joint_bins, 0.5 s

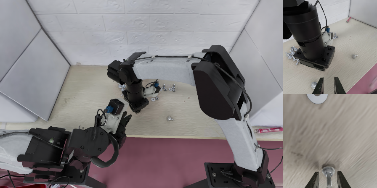R joints 55 131 105 -65 -1 111, 244 50 21, -1 0 -100, -83 -56 1, 29. L joints -87 49 18 1 -49 -20, 140 69 145, 78 -52 -33, -57 -82 -6, 17. Camera -85 12 569, 60 3 -80, 3 -100 -1

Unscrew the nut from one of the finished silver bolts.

128 128 128 128 127 128 0 128 128 128 128 128 128 44
